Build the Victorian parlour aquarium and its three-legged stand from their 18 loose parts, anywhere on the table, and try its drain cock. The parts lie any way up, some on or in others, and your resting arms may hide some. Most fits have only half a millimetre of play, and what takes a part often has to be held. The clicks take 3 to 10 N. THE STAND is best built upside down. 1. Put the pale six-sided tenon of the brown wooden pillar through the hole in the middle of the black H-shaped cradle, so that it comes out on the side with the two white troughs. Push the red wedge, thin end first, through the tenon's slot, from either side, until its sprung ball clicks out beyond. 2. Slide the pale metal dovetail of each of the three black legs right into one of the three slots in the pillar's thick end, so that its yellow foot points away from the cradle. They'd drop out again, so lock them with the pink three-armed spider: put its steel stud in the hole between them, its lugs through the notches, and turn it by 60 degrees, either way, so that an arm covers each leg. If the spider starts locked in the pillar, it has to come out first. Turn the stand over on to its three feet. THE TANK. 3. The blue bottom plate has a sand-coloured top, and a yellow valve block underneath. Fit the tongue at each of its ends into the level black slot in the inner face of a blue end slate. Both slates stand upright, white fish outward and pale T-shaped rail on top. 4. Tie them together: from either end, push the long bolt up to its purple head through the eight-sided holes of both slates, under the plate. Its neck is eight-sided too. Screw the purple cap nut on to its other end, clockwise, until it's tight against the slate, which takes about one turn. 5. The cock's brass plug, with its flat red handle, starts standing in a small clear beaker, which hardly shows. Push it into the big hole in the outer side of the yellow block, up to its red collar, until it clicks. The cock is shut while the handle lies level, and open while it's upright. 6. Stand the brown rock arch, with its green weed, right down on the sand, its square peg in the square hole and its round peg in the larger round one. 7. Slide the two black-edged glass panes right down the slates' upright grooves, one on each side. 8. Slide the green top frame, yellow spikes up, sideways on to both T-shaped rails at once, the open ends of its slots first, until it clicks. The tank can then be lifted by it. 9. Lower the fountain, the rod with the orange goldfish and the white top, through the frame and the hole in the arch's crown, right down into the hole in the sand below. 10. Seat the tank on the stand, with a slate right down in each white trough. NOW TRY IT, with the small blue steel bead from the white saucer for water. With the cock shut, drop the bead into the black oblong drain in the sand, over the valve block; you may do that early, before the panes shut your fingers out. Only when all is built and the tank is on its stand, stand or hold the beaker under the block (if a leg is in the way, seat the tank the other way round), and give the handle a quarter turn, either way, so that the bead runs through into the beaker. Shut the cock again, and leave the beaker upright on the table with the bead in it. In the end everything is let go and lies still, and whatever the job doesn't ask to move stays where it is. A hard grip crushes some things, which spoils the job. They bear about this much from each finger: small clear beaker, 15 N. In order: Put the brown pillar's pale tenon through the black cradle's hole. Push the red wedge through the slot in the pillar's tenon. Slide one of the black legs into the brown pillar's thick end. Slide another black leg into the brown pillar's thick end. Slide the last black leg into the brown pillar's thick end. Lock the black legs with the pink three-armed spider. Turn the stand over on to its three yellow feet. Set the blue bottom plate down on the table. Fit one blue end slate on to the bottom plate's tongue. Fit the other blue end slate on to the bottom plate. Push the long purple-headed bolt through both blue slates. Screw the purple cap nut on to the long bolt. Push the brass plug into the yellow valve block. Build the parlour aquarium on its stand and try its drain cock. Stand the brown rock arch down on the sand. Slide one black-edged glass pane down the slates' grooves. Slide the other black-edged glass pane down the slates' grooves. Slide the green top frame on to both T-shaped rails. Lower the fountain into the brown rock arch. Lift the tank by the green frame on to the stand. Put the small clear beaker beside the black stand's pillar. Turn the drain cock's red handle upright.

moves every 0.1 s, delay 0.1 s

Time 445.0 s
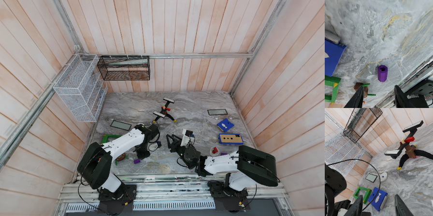C551 R511676345448509585566567533045 L468702326481598494537501407045

R510494493498506506500 L489509489494501507500
R510493496499505505500 L490506490495501506500
R510493499500504504500 L490505490495500506500
R510494501500503503500 L490504490494500506500
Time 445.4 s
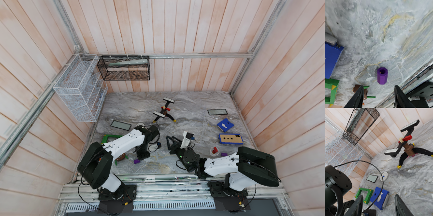C551 R512676343451509587565570530045 L468704326481598494537501407045

R508494500500502503500 L489503489494501507500
R507494500 L489503489494501507500
R507494500 L489502489494501507500
R507494500 L490502489494500506500
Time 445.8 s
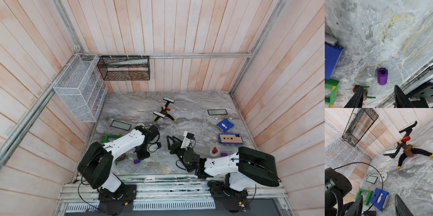C551 R512676343452509587565570529045 L468704326481598494537502407045

R507494500 L490502489494500506500
R507494500 L490502489494500506500
R506496500 L490502489494501506500
R505500500 L490502489494501506500
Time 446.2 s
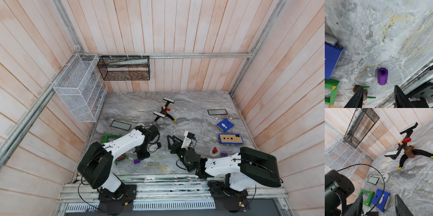C551 R513674343452507587564571529045 L468704326481598494537502407045

R503503500 L490502490495500506500
R502503500 L490502490495500506500
R502503500 L490502490495500506500
R502503500 L490502490495500506500
R502503500 L491501490495500506500
R502503500 L491501490495500505500
R502503500 L491501490495500505500
R502502500 L491501490495500505500
L491501490495500505500
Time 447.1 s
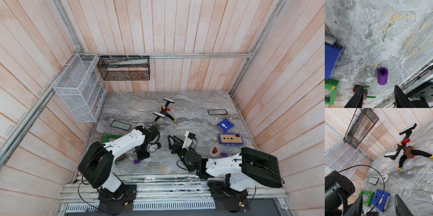C551 R513674343452508588564571529045 L467704325480598494537501407045

L491501490495500505500
L492501491496500505500
L494501494497500504500
L496500496
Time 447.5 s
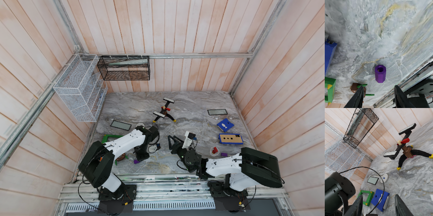C551 R514674343452508588564571529045 L466704323477597490537499407045

L498500498
hold
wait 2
L497507498
L496513498
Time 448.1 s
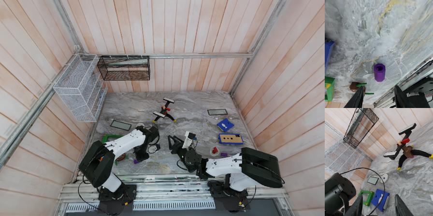C551 R514674343452508588564571529045 L465705323476596489537499407045

L497512499
L500513503
L501512505503500497500
L500513505503500498500
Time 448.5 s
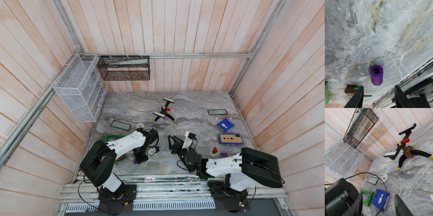C551 R514674343452508588564571529045 L463709321474596488537498407045

L501509505502500498500
L503507507503500498500
L502508506502500498500
L500510505
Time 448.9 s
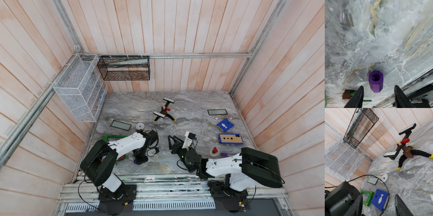C551 R514674343452508588564571529045 L463711321475596488537498407045

L500511504
L500509505502500498500
L501506505502500498500
L502503506502500498500
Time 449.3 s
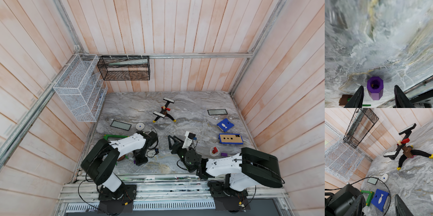C551 R514674343452508588564571529045 L463714320475596488537498407045

L502501506502500498500
L501501505
L501501505
L501501504
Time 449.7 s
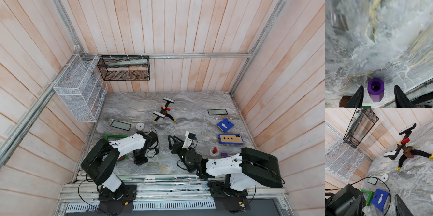C551 R514674343452508588564571529045 L463714321475596489537499407045

L501501504
L501500504
L501500504
L501500504
L501500504
L501500504
L501500504
L501500503
L501500502
hold
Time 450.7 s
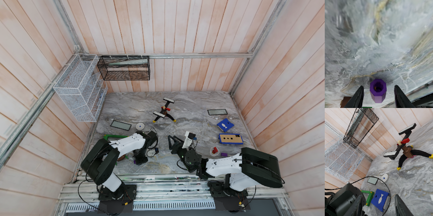C551 R514674343452508588564571529045 L463714322476596489537499407045

hold
hold
L500500500500500499464
L500500500500500500464
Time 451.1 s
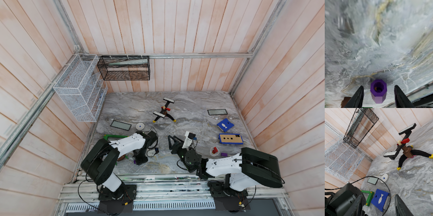C551 R514674343452508588564571529045 L463714322476597490536499407028

L500500500500500500482
L501500499500500500488
L501500499500500500488
L501499499500500500488
L501500499
L500500499
L500500499
L501500499
R493501513 L501488500
R485501527 L502477500500499499490
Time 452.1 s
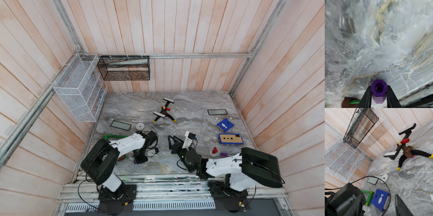C551 R514674343452508587564571529045 L463714322476597490537499407022

R484501526 L502476501
R484500520 L507472506502492495490
R486499512501497501500 L510472508502486493490
R489498509 L514474512502479490490
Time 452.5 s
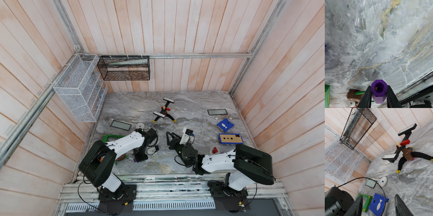C551 R511675349453509588565571527045 L464709324478597491539500408022

R491498508 L518476514502476488490
R493497504 L520479514502474486490
R494497504 L521480514501473486490
R494497505 L523481514500473485490
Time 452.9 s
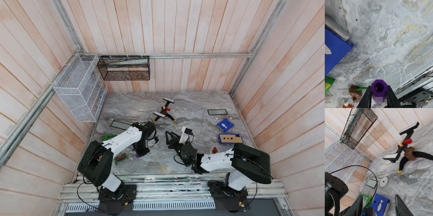C551 R510676350452509588564571528045 L468703330492599490560497420022

R494497505 L524481516500473485490
R494497505 L525481516499473484490
R495498505 L526482517498473484490
R495498505 L527482519497473483490
